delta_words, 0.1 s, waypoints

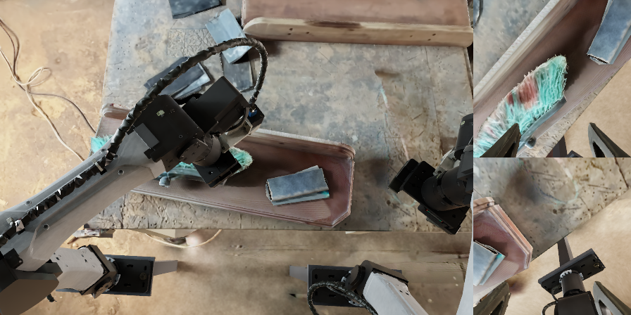R 329 636 98, 0 100 0, 75 0 -66, 83. L -36 632 184, 20 97 12, 57 -1 -82, 69. Camera 808, 0 96 28, 100 0 0

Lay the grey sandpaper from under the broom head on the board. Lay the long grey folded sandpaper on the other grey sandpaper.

R down 1 away 1 tipaway 0 open 1 L left 33 up 19 away 5 tipaway 1 ccw 6 open 1
